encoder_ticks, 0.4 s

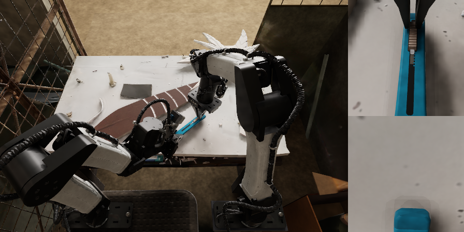R joints 17 115 82 -61 -7 62, 332 -97 31, -10 9 -99, -71 -70 1, 7. L joints -41 86 15 38 3 1, 253 -14 28, 60 -60 -54, -70 -71 1, 24. Camera -117 -8 705, 55 1 -84, 0 -100 -1
2244,3359,2986,1351,1970,2757,7,1579,3028,2224,2484,2083,2061,24

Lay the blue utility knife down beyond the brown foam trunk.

2257,3342,2974,1356,1988,2763,26,1584,3027,2221,2481,2092,2068,0
